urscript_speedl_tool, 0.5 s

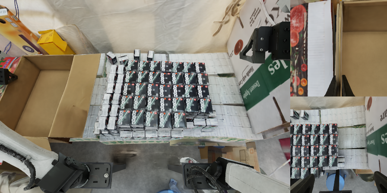R 283 250 230, 1 89 46, 100 0 -3, 94. L -612 518 351, 0 85 53, 100 1 -3, 9. Camera 642, -1 90 43, 100 1 0

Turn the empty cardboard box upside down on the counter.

speedl(in_tool([0.000, 0.000, 0.000, 0.00, 0.00, 0.00]), a=5) # right
rq_move(0) # right
speedl(in_tool([0.019, -0.011, 0.012, 0.01, 0.00, -0.02]), a=5) # left
rq_move(255) # left
